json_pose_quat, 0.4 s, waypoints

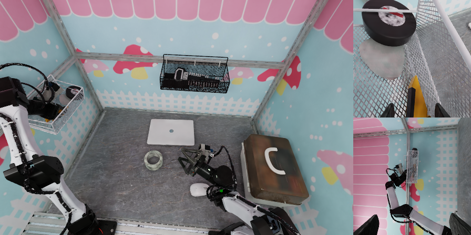R 265 -68 254, 47 87 16, 3 16 -99, 84. L 397 506 353, 67 -5 -74, -26 -95 -17, 45. Camera -74 -62 874, 67 4 -74, 8 -100 1
{"right": {"position": [0.265, -0.068, 0.254], "rotation": [0.741, -0.626, 0.174, -0.169], "gripper": 0.084}, "left": {"position": [0.397, 0.506, 0.353], "rotation": [0.031, -0.920, 0.155, -0.359], "gripper": 0.045}}

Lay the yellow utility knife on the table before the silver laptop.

{"right": {"position": [0.266, -0.068, 0.255], "gripper": 0.085}, "left": {"position": [0.395, 0.506, 0.346], "rotation": [0.028, -0.925, 0.152, -0.346], "gripper": 0.000}}
